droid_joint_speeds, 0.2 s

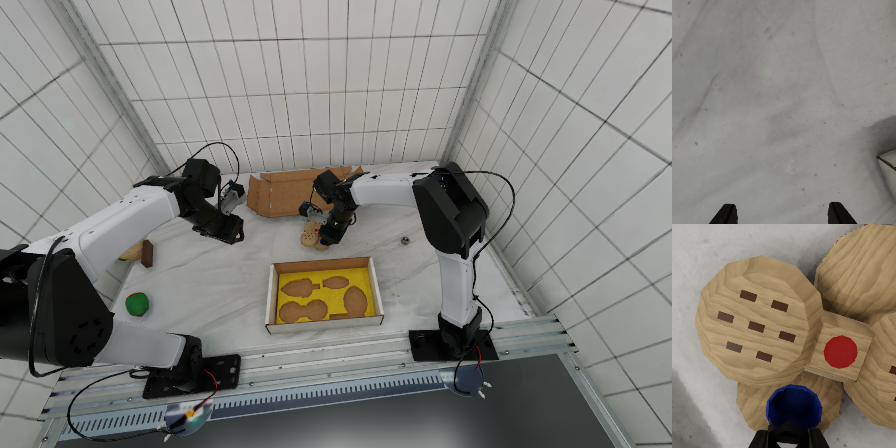R joints 43 113 80 -42 -8 -22, 329 -30 41, 14 27 -95, 87 -49 -2, 20. L joints -12 80 63 -52 5 12, 301 225 134, 33 -15 -93, -43 -90 -1, 44. Camera -164 -1 675, 66 -7 -75, -11 -99 0

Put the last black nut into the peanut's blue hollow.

[0.00, 0.04, -0.03, 0.09, -0.01, -0.01, 0.86, 0.00, 0.00, 0.00, 0.00, 0.00, 0.00, 0.51]
